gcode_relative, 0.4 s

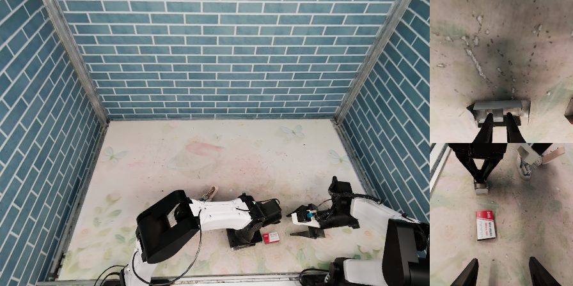R 178 -198 63, 10 78 -61, 98 3 19, 56. L 136 -27 23, 1 -1 -100, 15 -99 2, 16. Camera -142 87 880, 64 -3 -77, -3 -100 2

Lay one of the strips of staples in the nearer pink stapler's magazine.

T2 G91 G1 X0.6 Y0.2 Z3.4 A-0.1 B0.0 C0.0 S16.1
